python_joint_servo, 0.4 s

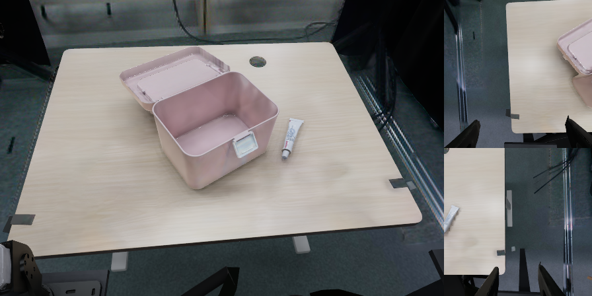R joints 6 76 89 -78 1 6, 282 -371 280, 42 3 -91, 2 -100 -3, 39. L joints 13 77 99 -84 7 11, 277 446 325, 49 0 -87, 1 -100 1, 92. Camera -119 136 566, 61 -8 -79, -7 -100 4
right.servo_j([0.111, 1.332, 1.550, -1.363, 0.024, 0.099])
right.gripper.move(0.039)
left.servo_j([0.233, 1.350, 1.734, -1.463, 0.126, 0.200])
left.gripper.move(0.092)

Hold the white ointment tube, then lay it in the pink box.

right.servo_j([0.308, 1.359, 1.482, -1.280, 0.114, 0.393])
right.gripper.move(0.038)
